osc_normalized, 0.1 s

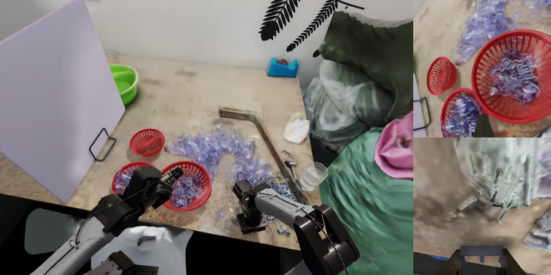R 186 -156 14, -17 -5 -99, 28 -96 0, 41. L 264 171 227, 74 -14 -66, -57 -65 -50, 0. Camera -68 3 879, 64 4 -77, 8 -100 1

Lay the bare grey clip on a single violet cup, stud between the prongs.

[0.000, 0.000, 0.000, 0.000, 0.000, 0.000, 0.25, 0.000, 0.000, 0.000, 0.000, 0.000, 0.000, 1.00]
